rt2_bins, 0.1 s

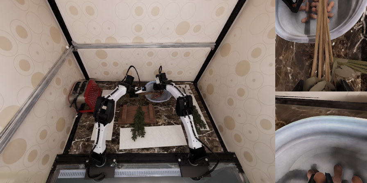R 623 -114 51, 53 31 -79, 22 -95 -23, 13. L 496 58 115, 35 -49 -80, -93 -6 -37, 49. Camera -127 67 896, 64 -1 -77, -1 -100 0

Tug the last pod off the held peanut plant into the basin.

0 128 128 128 127 128 129 227 128 128 128 128 128 128 222
